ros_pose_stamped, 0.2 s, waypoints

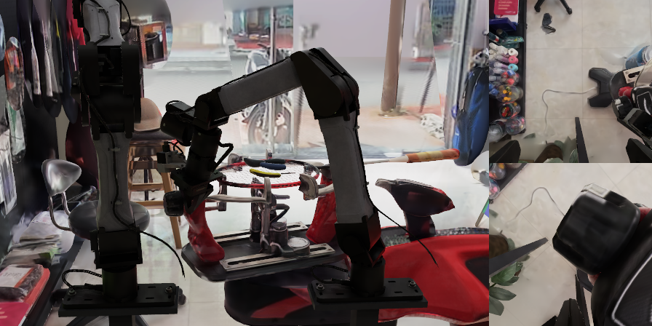R 222 108 1036, 19 22 -96, 74 -67 -1, 0. L 275 275 1250, 49 1 -87, 1 -100 -1, 92. Camera -967 62 1501, 95 -6 -29, -6 -100 1
right_pose: {position: {x: 0.2220, y: 0.1079, z: 1.0357}, orientation: {x: -0.904, y: -0.402, z: -0.135, w: 0.063}}
right_gripper: {position: 0.0000}
left_pose: {position: {x: 0.2745, y: 0.2752, z: 1.2504}, orientation: {x: -0.968, y: -0.001, z: -0.252, w: 0.007}}
left_gripper: {position: 0.0920}

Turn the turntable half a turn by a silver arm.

right_pose: {position: {x: 0.2601, y: 0.1191, z: 1.0421}, orientation: {x: -0.893, y: -0.422, z: -0.142, w: 0.065}}
left_pose: {position: {x: 0.2746, y: 0.2752, z: 1.2505}, orientation: {x: -0.968, y: -0.001, z: -0.252, w: 0.007}}
